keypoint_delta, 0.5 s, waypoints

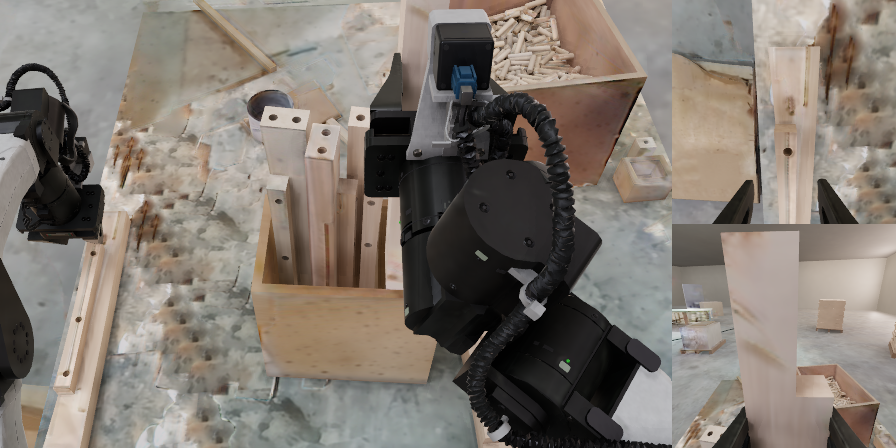R 71 330 386, 1 -16 99, 100 -2 -1, 48. L -359 784 566, 0 99 17, 100 0 2, 45. Camera 882, 0 80 60, 100 0 0

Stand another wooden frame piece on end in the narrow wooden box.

R417494511555494500468497499 L499517499497499501506500502
